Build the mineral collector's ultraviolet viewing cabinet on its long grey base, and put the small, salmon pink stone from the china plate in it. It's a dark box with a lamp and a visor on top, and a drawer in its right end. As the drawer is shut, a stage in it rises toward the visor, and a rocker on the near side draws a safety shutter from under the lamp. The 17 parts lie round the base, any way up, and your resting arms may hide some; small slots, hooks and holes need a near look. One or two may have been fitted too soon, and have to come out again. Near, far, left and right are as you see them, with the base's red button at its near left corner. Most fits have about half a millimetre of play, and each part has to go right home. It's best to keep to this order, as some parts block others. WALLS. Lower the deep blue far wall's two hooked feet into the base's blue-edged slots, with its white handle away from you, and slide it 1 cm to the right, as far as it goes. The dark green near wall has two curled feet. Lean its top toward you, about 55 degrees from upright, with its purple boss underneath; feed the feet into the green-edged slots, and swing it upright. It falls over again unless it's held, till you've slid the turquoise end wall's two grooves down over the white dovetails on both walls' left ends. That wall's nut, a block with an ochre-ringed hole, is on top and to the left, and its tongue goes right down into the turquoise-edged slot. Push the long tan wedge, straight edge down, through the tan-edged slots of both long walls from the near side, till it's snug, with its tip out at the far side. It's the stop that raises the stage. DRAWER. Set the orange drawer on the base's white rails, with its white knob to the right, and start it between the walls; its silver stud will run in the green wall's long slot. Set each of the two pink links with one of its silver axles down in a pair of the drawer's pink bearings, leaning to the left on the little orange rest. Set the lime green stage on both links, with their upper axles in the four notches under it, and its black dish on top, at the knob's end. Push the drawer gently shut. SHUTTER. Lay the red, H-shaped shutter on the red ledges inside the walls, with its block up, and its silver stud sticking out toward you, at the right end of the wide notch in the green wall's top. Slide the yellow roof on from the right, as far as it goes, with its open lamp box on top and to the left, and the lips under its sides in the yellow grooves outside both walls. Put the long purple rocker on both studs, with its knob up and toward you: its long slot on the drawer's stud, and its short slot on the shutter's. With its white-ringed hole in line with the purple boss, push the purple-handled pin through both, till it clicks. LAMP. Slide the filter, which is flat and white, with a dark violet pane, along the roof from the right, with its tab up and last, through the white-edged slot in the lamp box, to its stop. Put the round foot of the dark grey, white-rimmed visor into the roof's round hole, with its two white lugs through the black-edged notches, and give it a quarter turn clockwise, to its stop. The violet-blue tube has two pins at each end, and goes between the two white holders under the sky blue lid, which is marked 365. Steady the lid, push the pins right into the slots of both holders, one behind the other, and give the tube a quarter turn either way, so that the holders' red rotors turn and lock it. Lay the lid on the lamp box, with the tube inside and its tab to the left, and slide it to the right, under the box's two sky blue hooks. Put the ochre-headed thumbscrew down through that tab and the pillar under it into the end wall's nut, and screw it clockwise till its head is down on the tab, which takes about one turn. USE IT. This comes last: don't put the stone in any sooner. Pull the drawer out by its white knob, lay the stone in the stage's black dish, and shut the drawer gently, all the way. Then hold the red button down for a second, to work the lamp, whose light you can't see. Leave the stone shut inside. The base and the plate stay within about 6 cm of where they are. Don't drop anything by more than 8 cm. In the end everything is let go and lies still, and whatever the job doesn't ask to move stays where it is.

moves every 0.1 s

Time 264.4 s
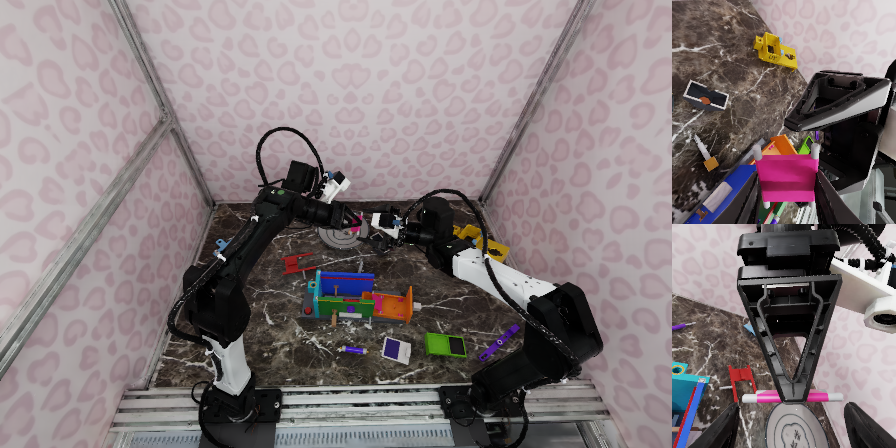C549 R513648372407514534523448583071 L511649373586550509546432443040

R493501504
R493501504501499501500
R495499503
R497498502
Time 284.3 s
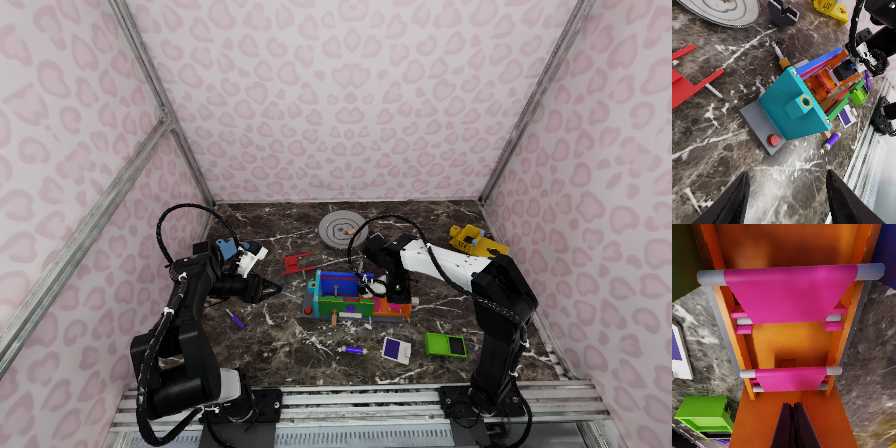C549 R544707347520598501506497600000 L456681344578557525560444442057

R500503499498500497500
R500503498
R500504499
R499505502501500501500
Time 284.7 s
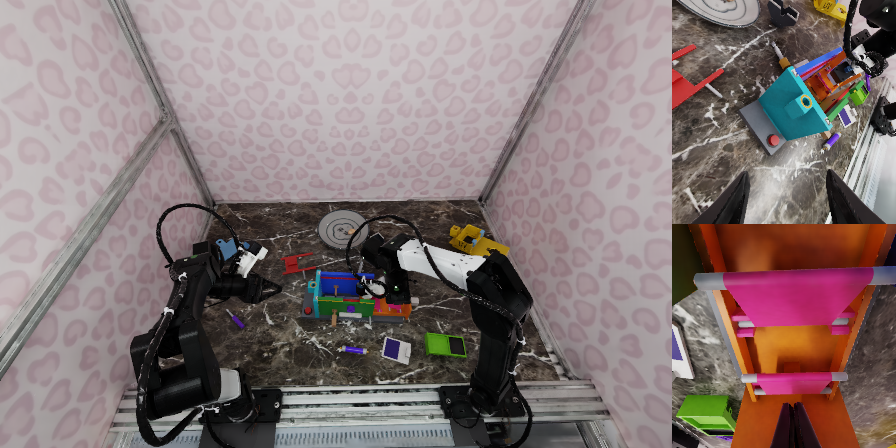C549 R544708346522598500506499600000 L456681344578557525560444442057

R499507502
R499509502501500501500
R500510501
R501510500
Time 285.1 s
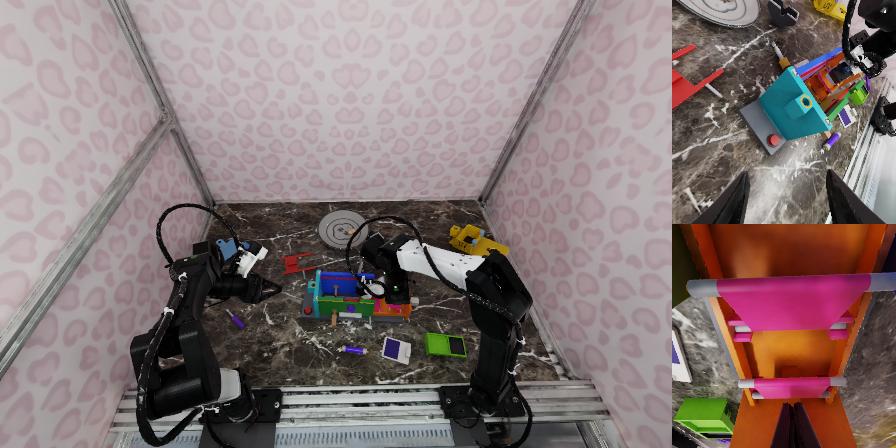C549 R544709347521598500506499600000 L456681344578557525560444442057

R501510499
R501509499499500500500
R500508500
R500507500
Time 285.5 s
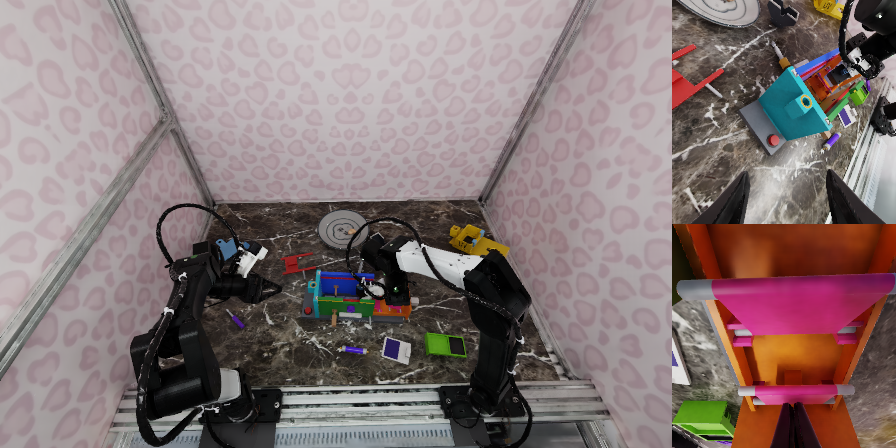C549 R544711346522598499506499600000 L456681344578557525560444442057

R500505501
R500504501
R500504501
R500504501
R500504501
R500504500
R500504500
R499504500
R499503500
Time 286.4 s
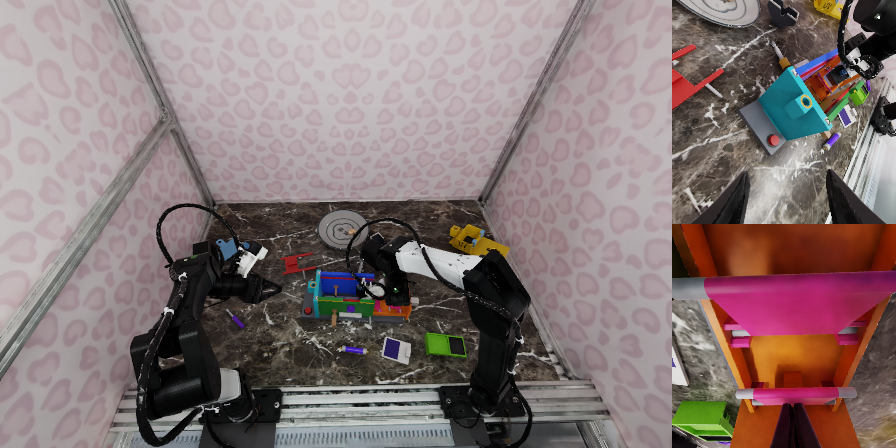C549 R544711346523597500506499600000 L456681344578557525560444442057

R499503500
R499503500
R499503500
R499503500
R498503500
R498503500
R497503500
R496503500
R496503501
R496503501
R496503501
R496503501
R496503501
R496503501
R496503501
R496503501
R496503501
R496503501
R497503501
R497503501
R497503501
R497503500
R497503500
R496503500
R496503500
R495503500
R495501499
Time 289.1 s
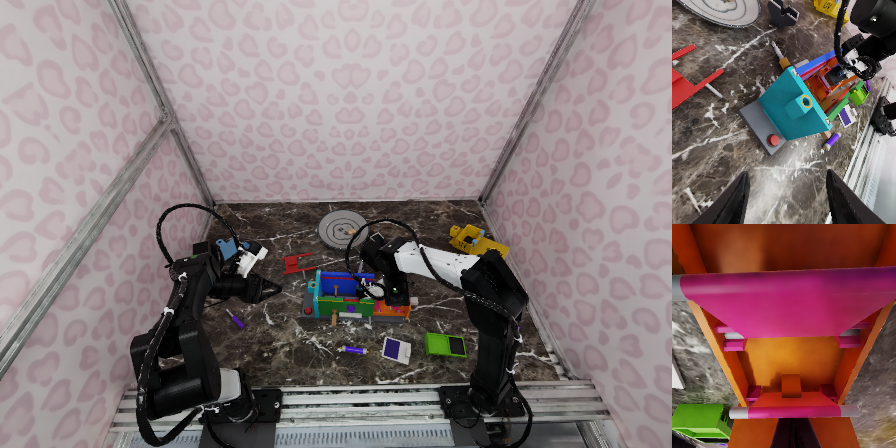C549 R545712347524597500506499600000 L456681344578557525560444442057

R493500499
R492499500
R492499500
R492499500
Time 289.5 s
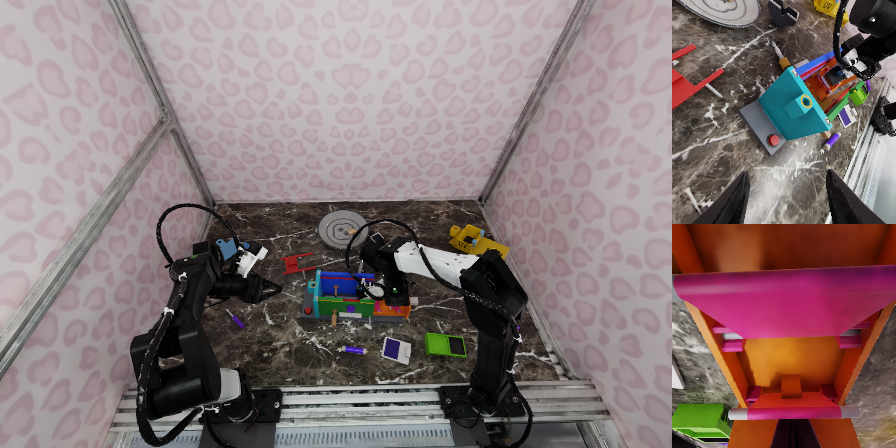C549 R545712347524597500506499600000 L456681344578557525560444442057

R492499500
R492499500
R492499500
R492499500
R492499500
R492499500
R492499500
R492499500
R492499500
R492499500
R492499500
R494499500
R496499500
R500498498499499501500
R505497496498500500500
R506493494497500500500
R508489491496500499500
R509478488495500498500
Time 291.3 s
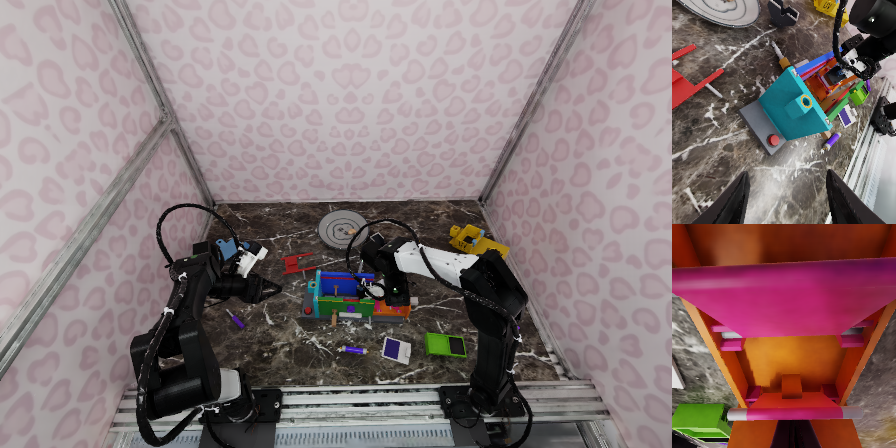C549 R545712346524597499507500600000 L456681344578557525560444442057

R511467484493500496500
R510454486494500497500
R507443489496499498500
R503441494500499500500
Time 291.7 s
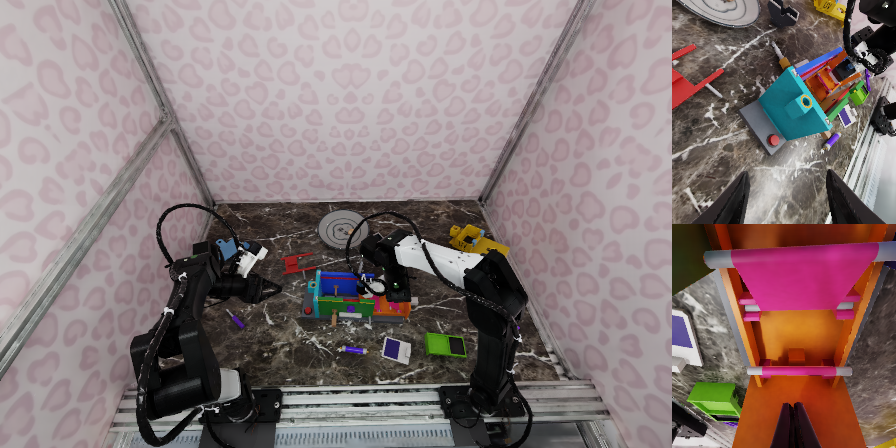C549 R545705346525597495507503600000 L456681344578557525560444442057

R501440497502499502500
R501448497503499503500
R502456497503499503500
R505466494
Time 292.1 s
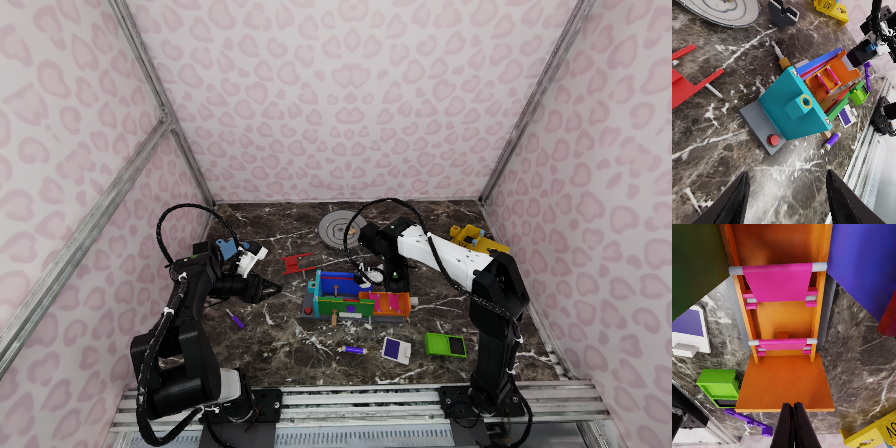C549 R542696349522598499507500600000 L456681344578557525560444442057

R507473492
R507476491
R507477491
R507469491502498502540
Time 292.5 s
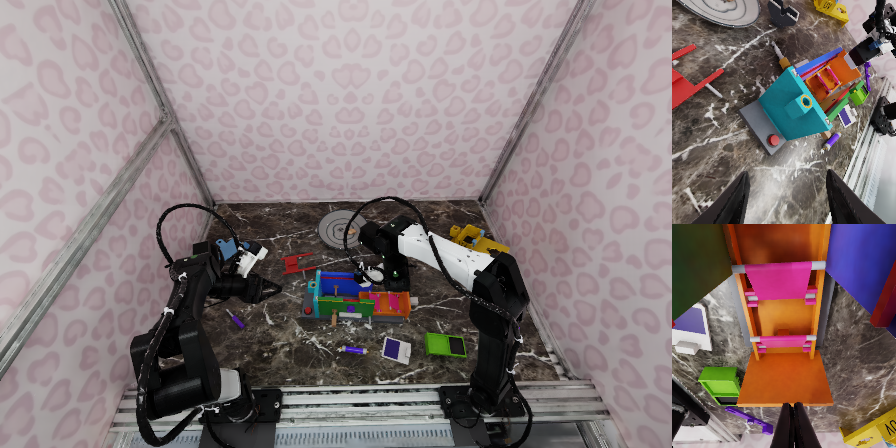C549 R542695348522598498507500600006 L456681344578557525560444442057

R507461491504497503540
R512456493506496507540
R517456494507495510522
R529469492504497509515
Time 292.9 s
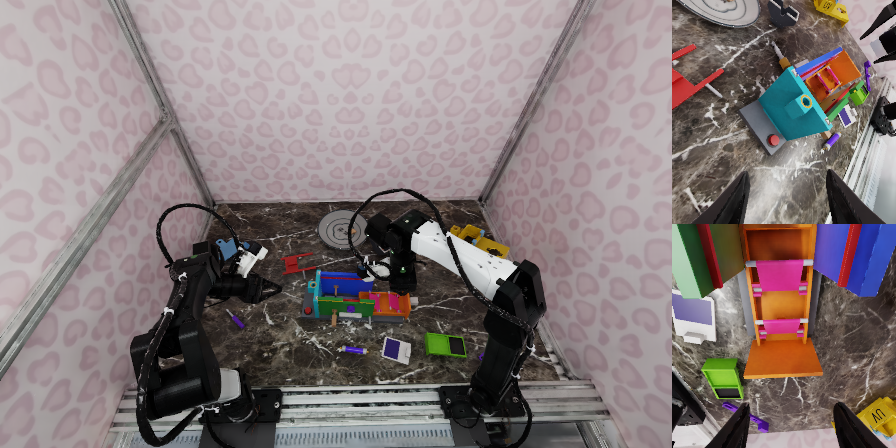C549 R544684348514599506504494600058 L456681344578557525560444442057

R539483489501498506505
R542497487498499504500
R538504486498498504500
R535505486499497506500
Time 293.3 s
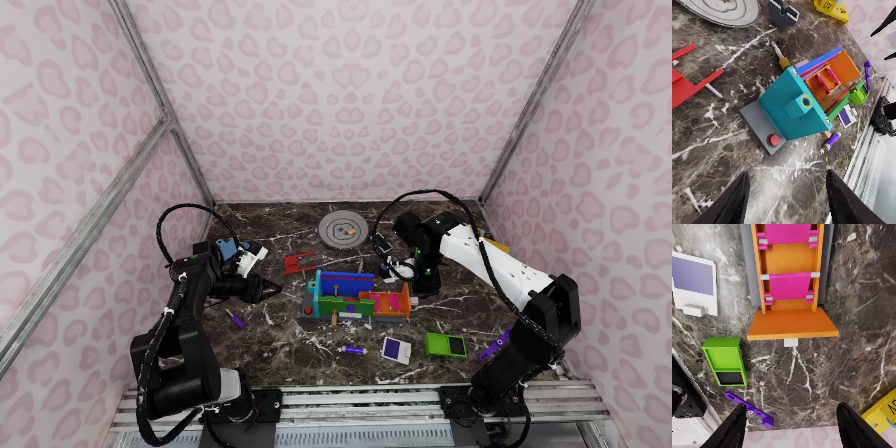C549 R557685344511599503507497600060 L456681344578557525560444442057

R534505485500497506500
R532505484500497507500
R530507482501497507500
R528510480501497507500
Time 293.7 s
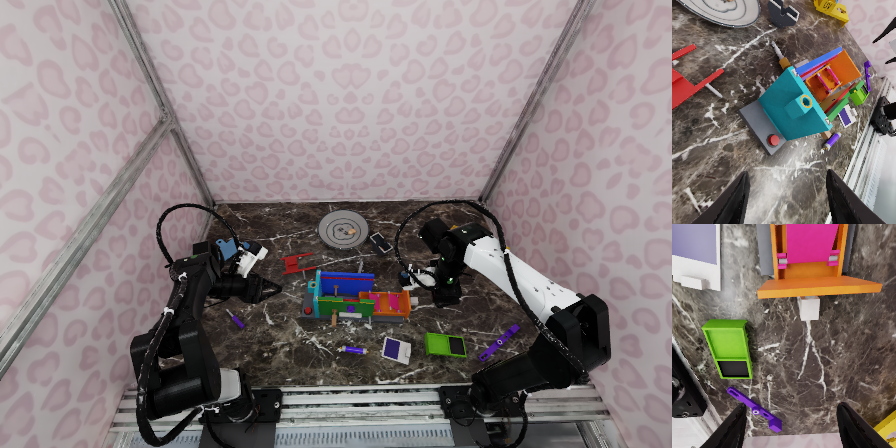C549 R568689339505600501508499600060 L456681344578557525560444442057

R526511479501497507500
R524512479502497507500
R522514478502497507500
R520516477502496507500
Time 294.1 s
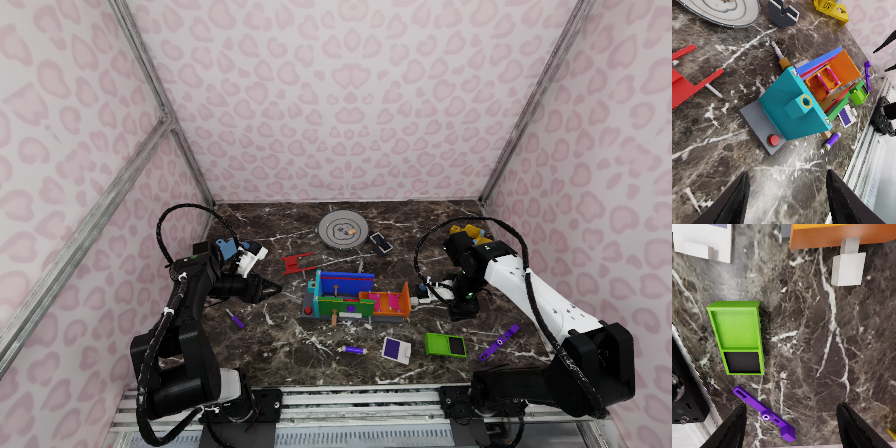C549 R577694332500600500509500600060 L456681344578557525560444442057

R518517476503496506500
R515518476503496506500
R514519476504497506500
R512521474503499506500
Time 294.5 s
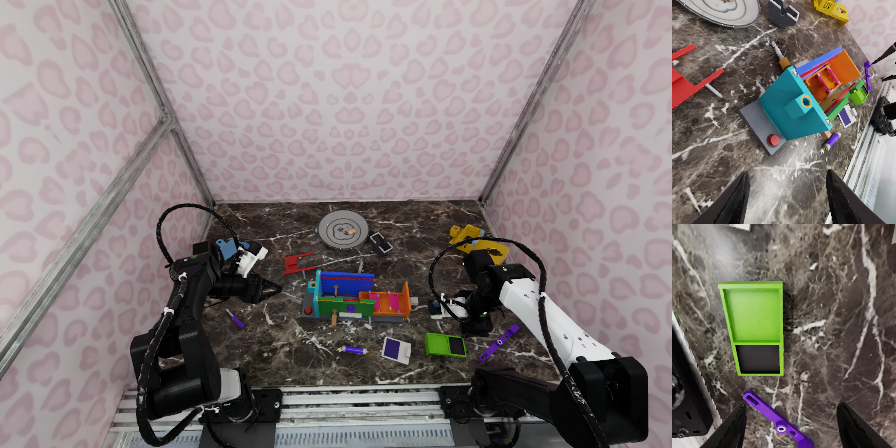C549 R583701323495600501510499600060 L456681344578557525560444442057

R511522473502500505500
R508518476501501504500
R505513481501501503500
R502505490
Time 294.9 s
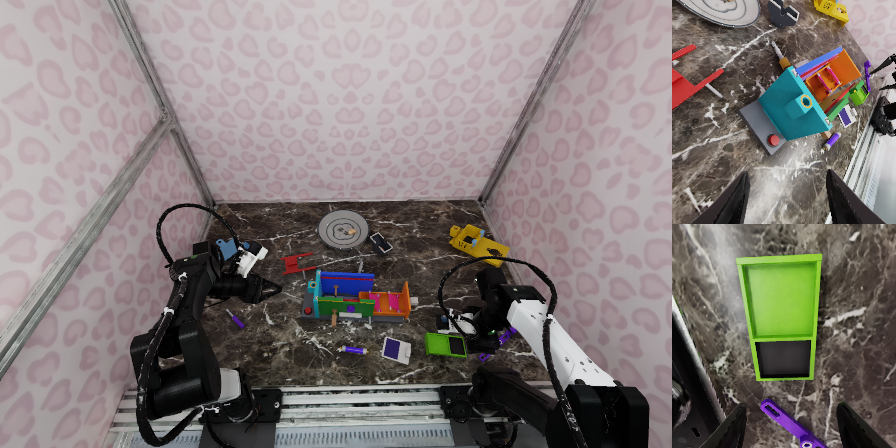C549 R586708316492600502513499599060 L456681344578557525560444442057

R500501494
R499499497
R499499497
R499499496
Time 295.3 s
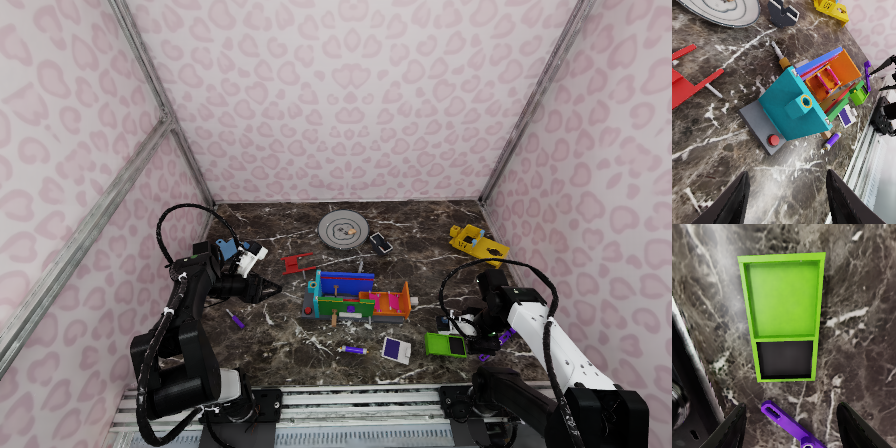C549 R586708316491600503512499599060 L456681344578557525560444442057

R499499496
R499500496
R500500496
R500501496
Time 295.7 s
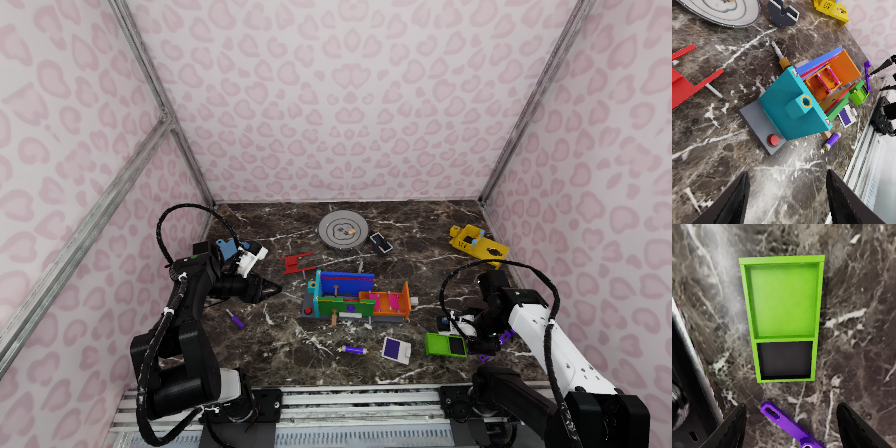C549 R586708316490599504512497599060 L456681344578557525560444442057

R500500496
R499500497
R500500498
hold
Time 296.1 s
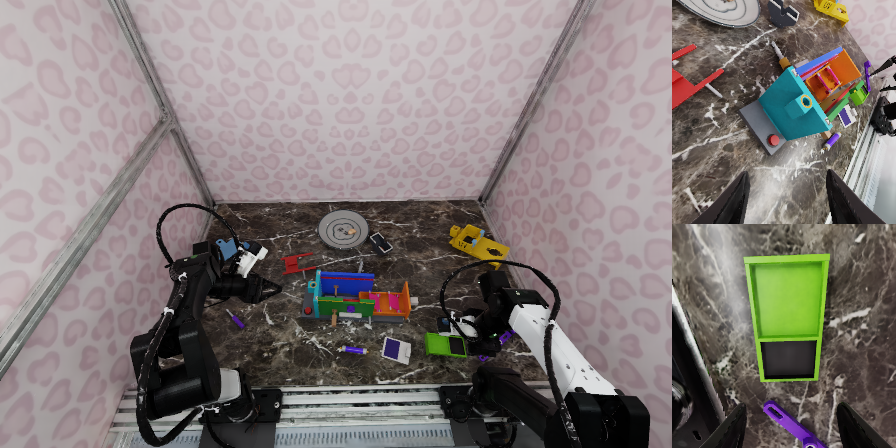C549 R586708315490599503512498599060 L456681344578557525560444442057

hold
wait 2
R500506510504501499500
R500512518507501499500
R500512519508502499500
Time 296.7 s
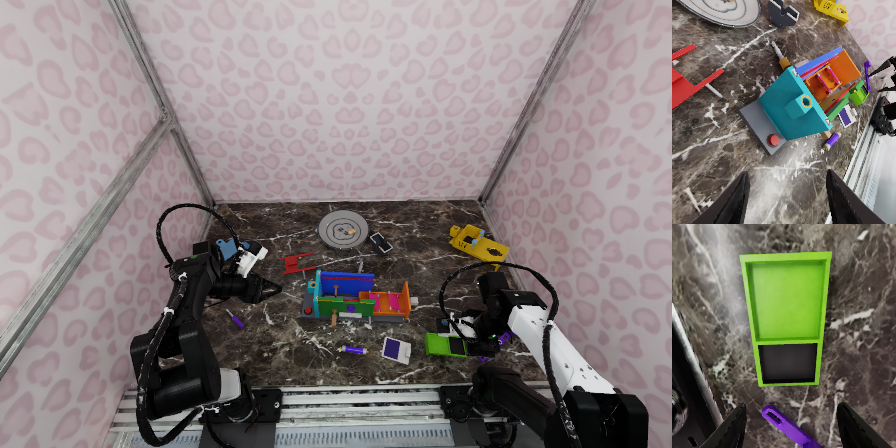C549 R586710316490599504512497599060 L456681344578557525560444442057

R499514514505501499500
R498514509503501499500
R498516504501500499500
R499512503
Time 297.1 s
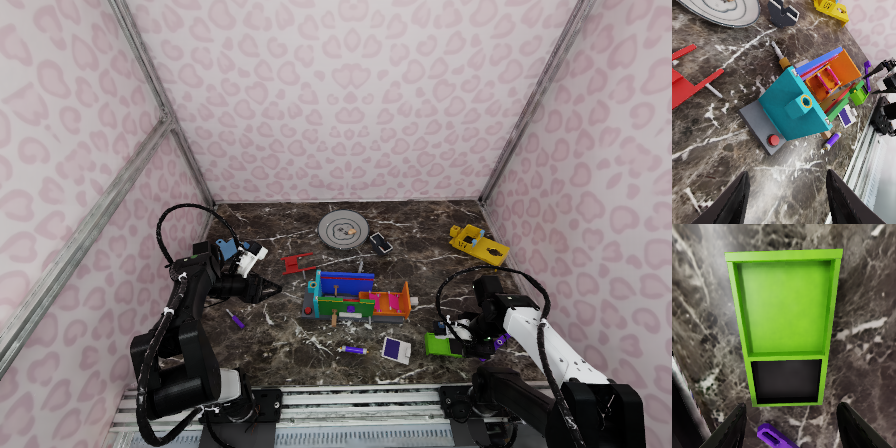C549 R585715316490599503512498599060 L456681344578557525560444442057

R500510505501501499500
R500508506
R500509505
R500506505
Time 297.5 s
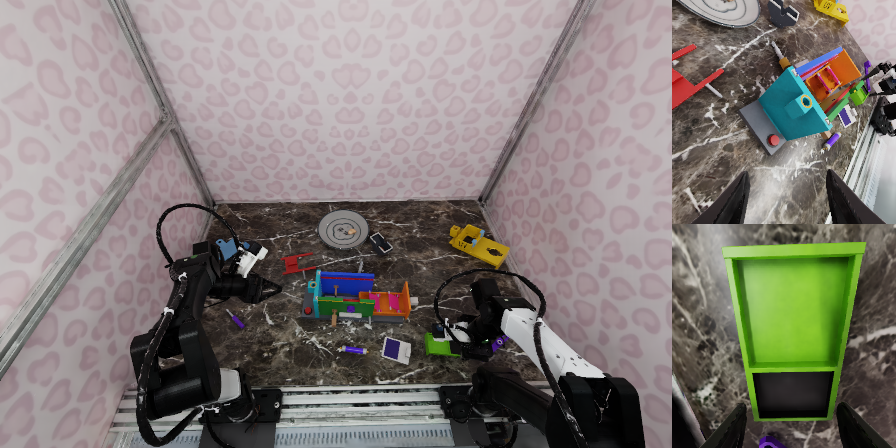C549 R585717315490600502512499599060 L456681344578557525560444442057

R500505504501501499500
R500505503
R500507501499501499500
R501505501
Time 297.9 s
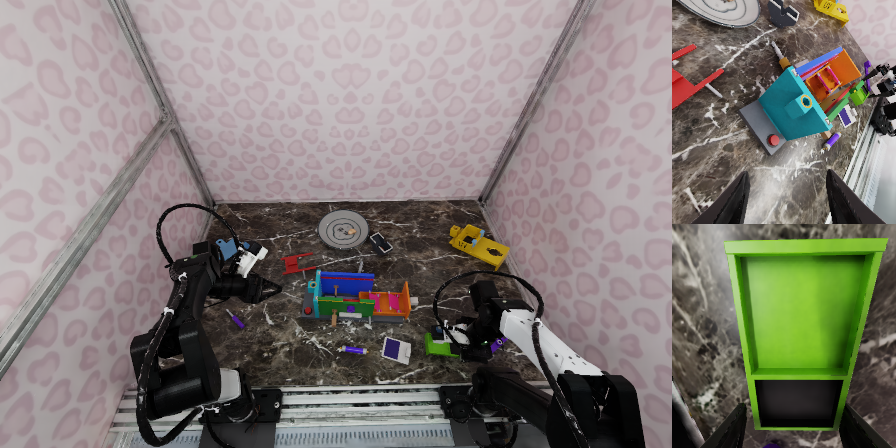C549 R585719314490600501512501599060 L456681344578557525560444442057

R501503504
R501501505
R501501505
R501501505
R501501505
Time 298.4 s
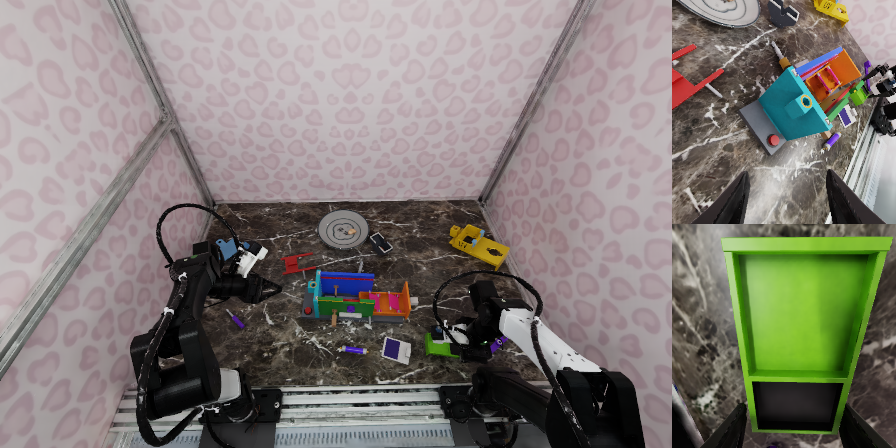C549 R585719314490600500512501599060 L456681344578557525560444442058

R501501504
R501500503
hold
hold
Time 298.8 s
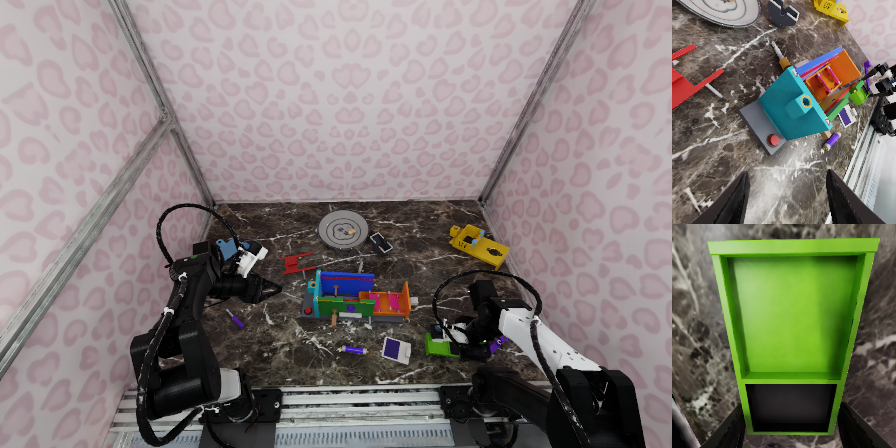C549 R585719315490600501513500599060 L456681344578557525560444442058

hold
R501500500500499499460
R501500500500499500460
R500500500500500500460
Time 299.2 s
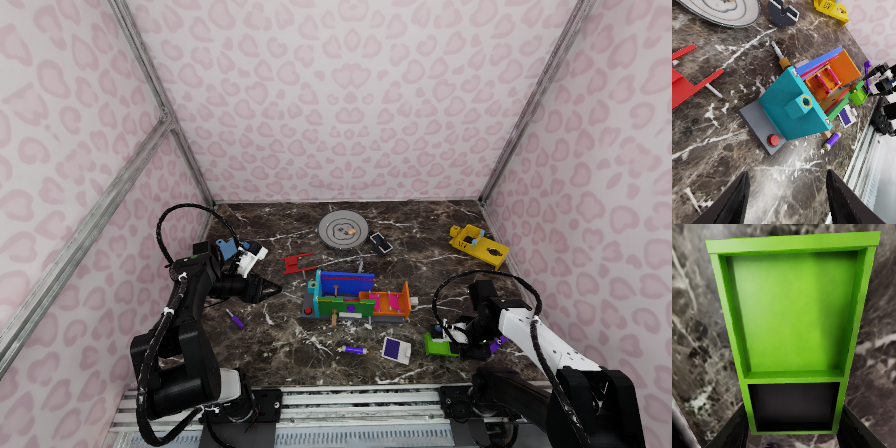C549 R585719315491600502513500599056 L456681344578557525560444442058

R500500500500500500460
R500500500500500500460
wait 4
R500490487494500500490
R500481473488500500490
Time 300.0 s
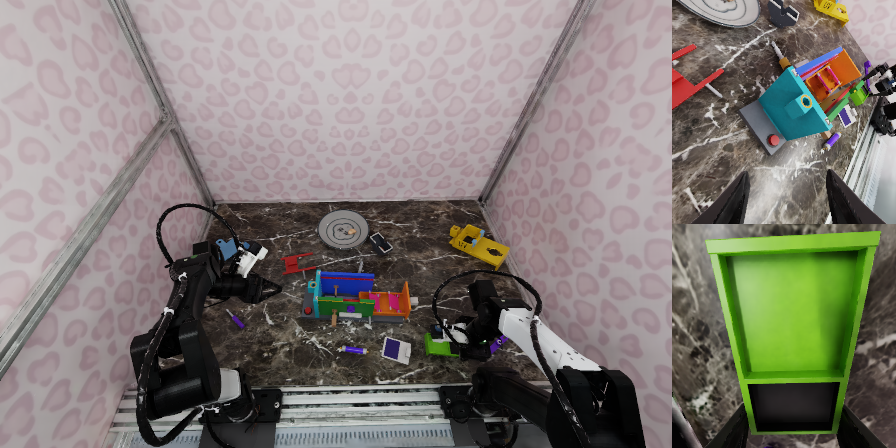C549 R585719314491600499513502599056 L456681344578557525560444442058

R500464473488500500490
R499451480491500501490
R499440491496502500490
R500436495497503500490
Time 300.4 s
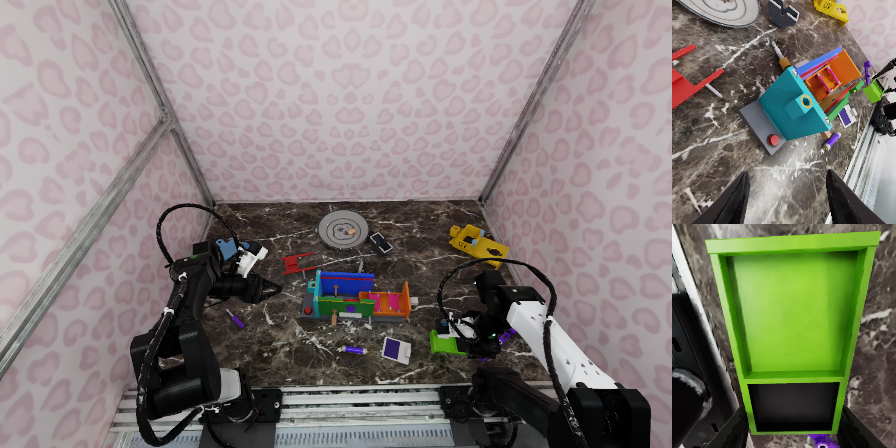C549 R585705313491600496513505599056 L456681344578557525560444442058

R496437514502505499490
R492440533507507498490
R480459545505505498490
R472476549502503498490
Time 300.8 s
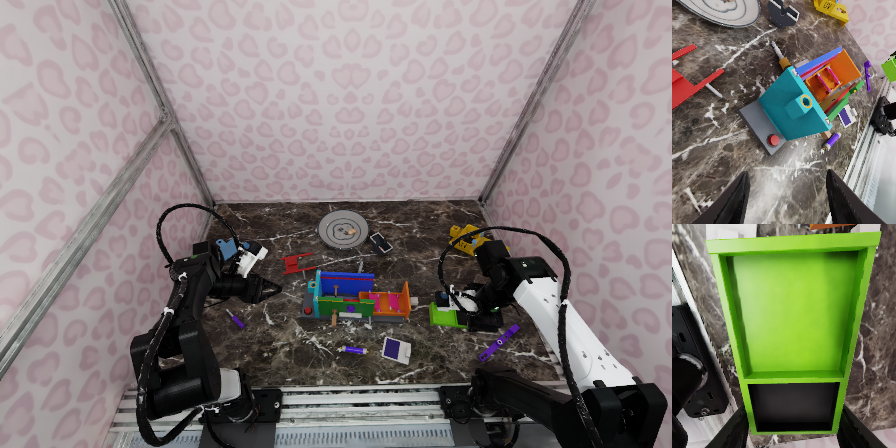C549 R581687325493600504514497599056 L456681344578557525560444442058

R463493547499502498490
R458499548501502498490
R453501545504502498490
R450503542504501498490
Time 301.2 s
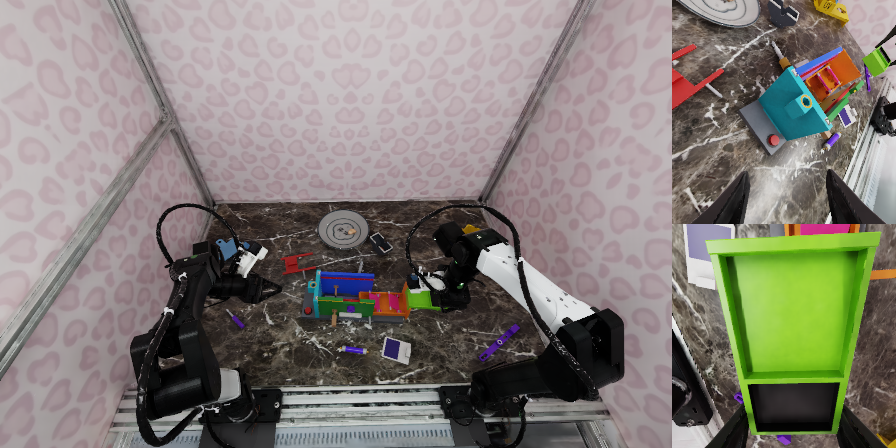C549 R567689338498600499509501600056 L456681344578557525560444442058

R452505534503500499490
R456506528503499499490
R468504519502499500490
R477501513
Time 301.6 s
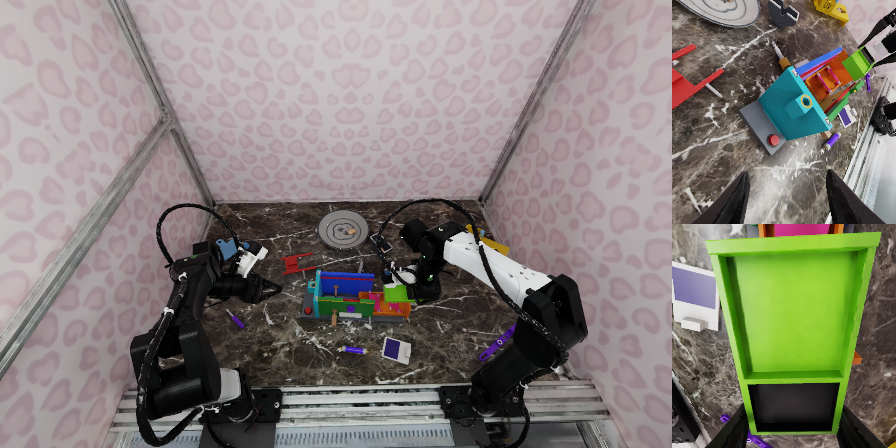C549 R554693344500600498505502600056 L456681344578557525560444442058

R487497509
R493495507503501501490
R495495506
R496495506
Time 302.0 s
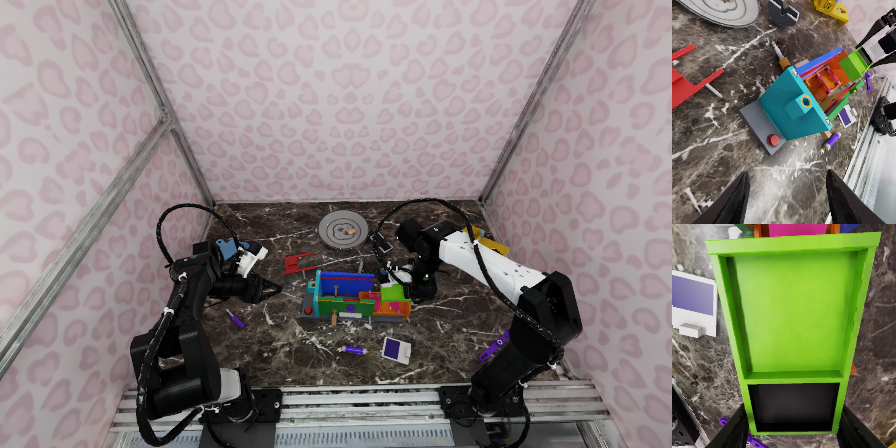C549 R553693345501600499505501600056 L456681344578557525560444442058

R490497507502501502490
R484499508503502502490
R479503507502502502490
R477505505502502502490
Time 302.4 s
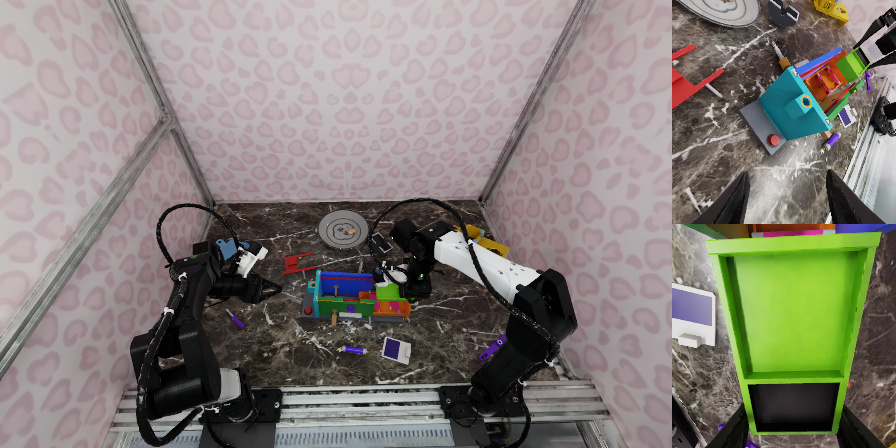C549 R549694346500600500505500600056 L456681344578557525560444442058

R477507506502502502490
R477507508502501503490
R480509508502501503490
R482511508502501503490
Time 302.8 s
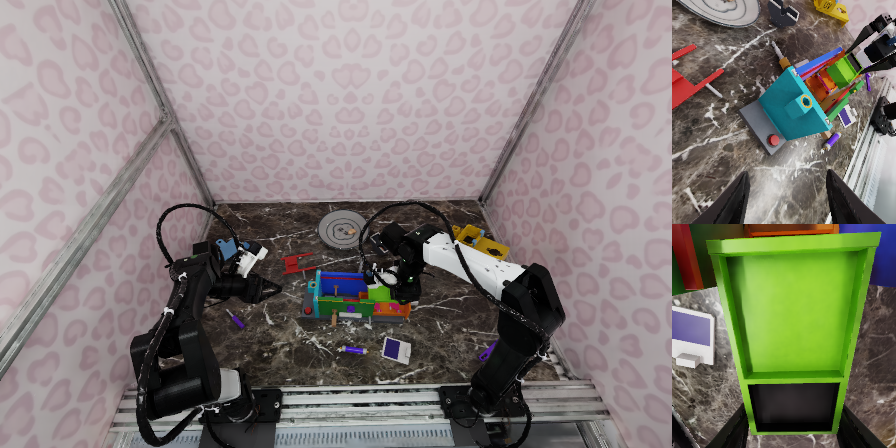C549 R543698346500600500505500600056 L456681344578557525560444442058

R485512507503501502490
R487514506504501501490
R492513503504501500490
R497512500504501500490
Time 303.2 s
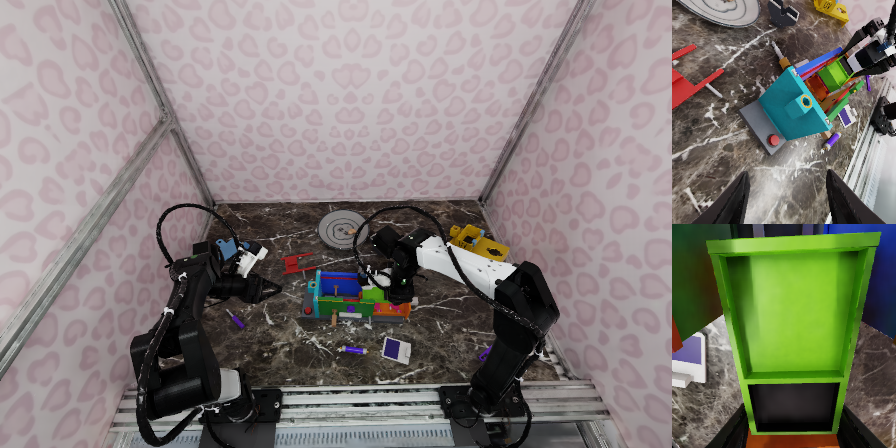C549 R540701347499600504505496600056 L456681344578557525560444442058

R499509500504501500490
R500506500504501500490
R499502500505501501490
R499500501505501501490
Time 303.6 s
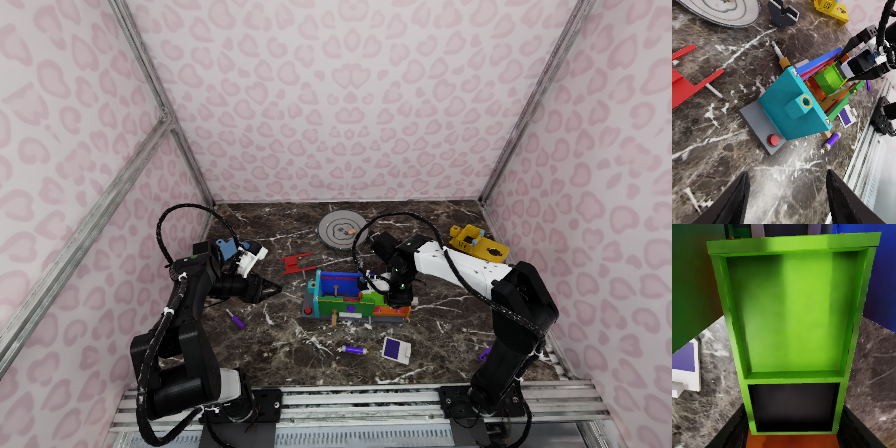C549 R540705347501600505505495600056 L456681344578557525560444442058

R499498500505500502490
R499495500505500502490
R499494500504500502490
R499493501503500502490
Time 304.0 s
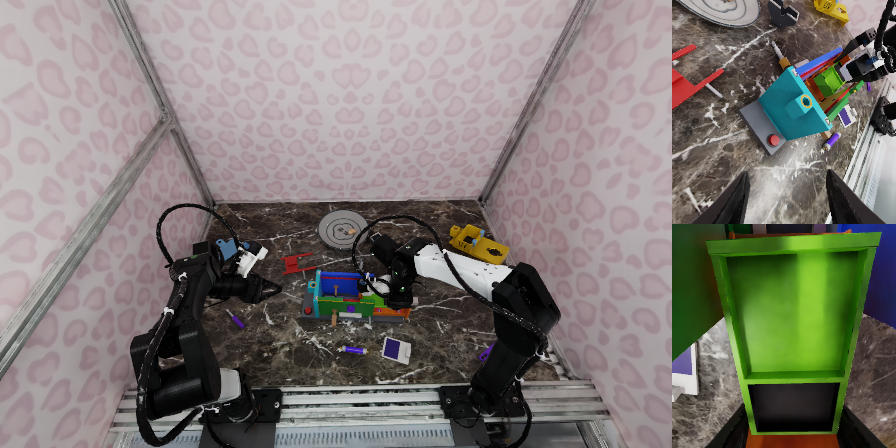C549 R540705346501600507505493600056 L456681344578557525560444442058

R499494501503501502490
R499494501503501502490
R499494501502501502490
R499494500
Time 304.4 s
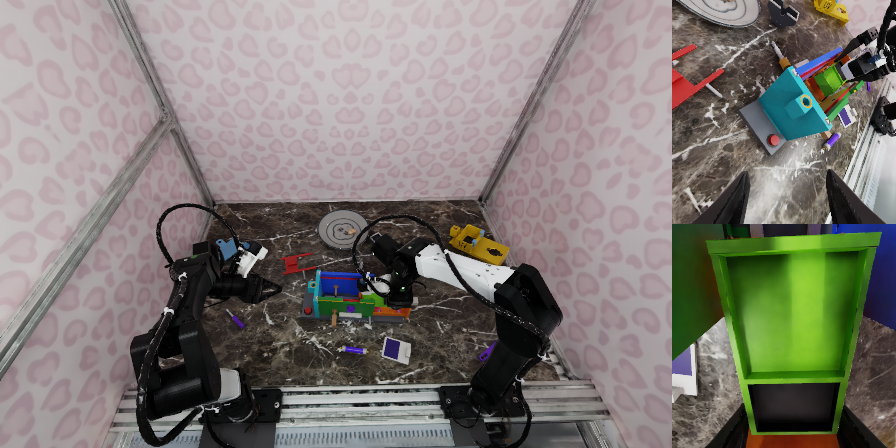C549 R540704347500600509506491599056 L456681344578557525560444442058

R500496500
hold
hold
hold
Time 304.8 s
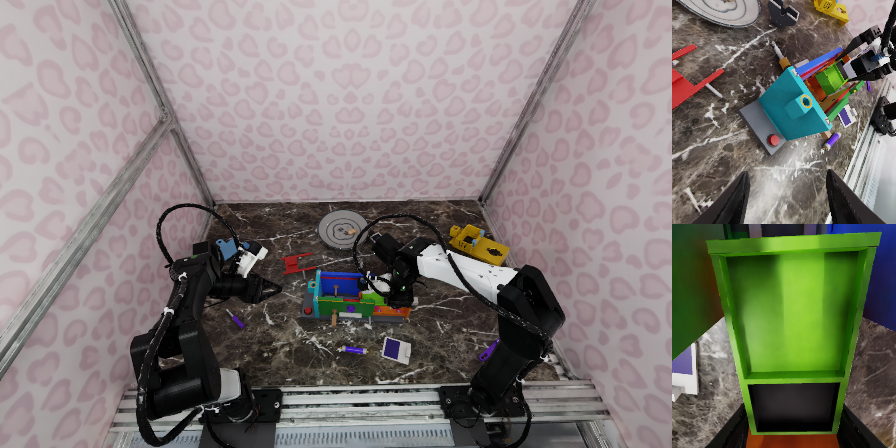C549 R540704347500600509506491599056 L456681344578557525560444442058

hold
R499502500500500501490
R499503500
R500504499
R501503498
R500502499
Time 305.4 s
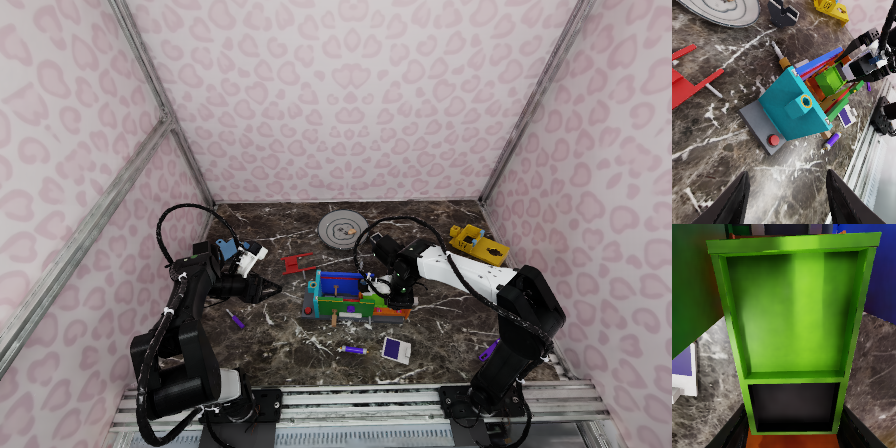C549 R541705346500600509506491599056 L456681344578557525560444442058

hold
R497501502
R497502503501500502490
R498505502
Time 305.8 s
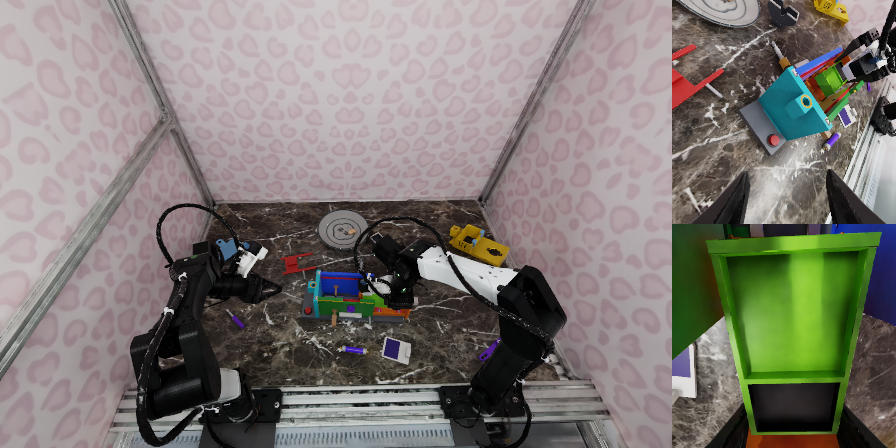C549 R540705346499599510506490599056 L456681344578557525560444442058

R499508500
R500508499500500500490
R500506500
R500504500
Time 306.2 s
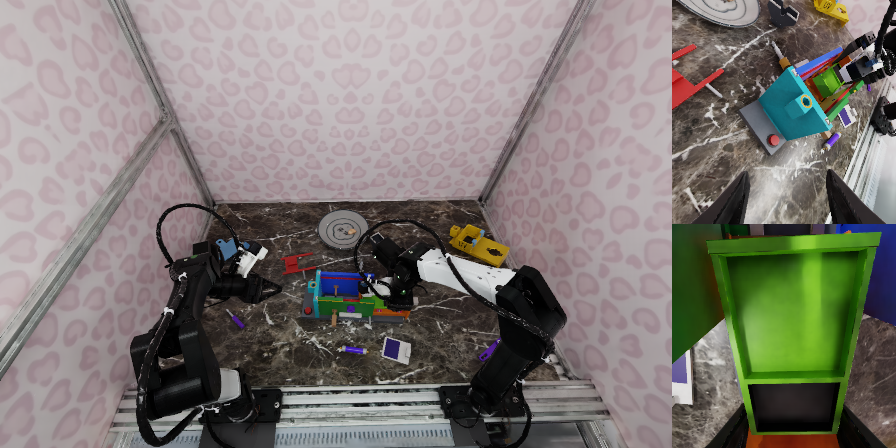C549 R540707346499599510506490599056 L456681344578557525560444442058

R500503500
R500503500
R500503500
R501503501
R501502502
R501502503
R501502504
R501502504
R501502504
R501502503498500499490
R501502501497500499490
R500502501496499500490
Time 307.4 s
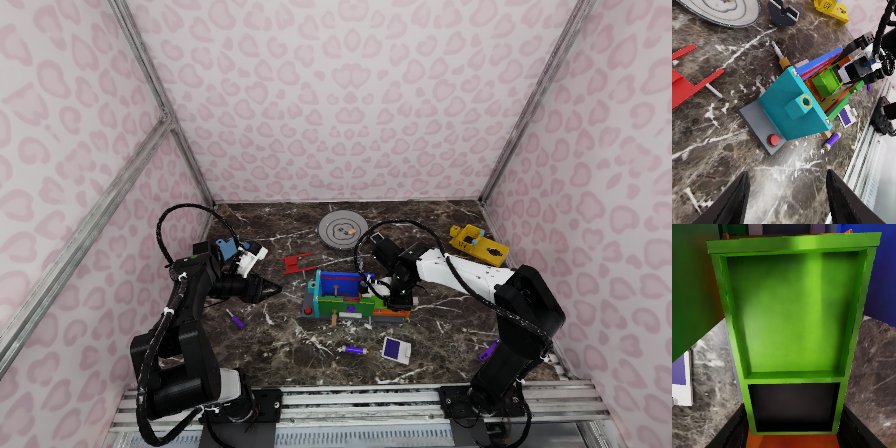C549 R540707346499600510506490599056 L456681344578557525560444442058

R501501500495499500490
R500502499494499500490
R500502498493499500490
R500502498493499500490
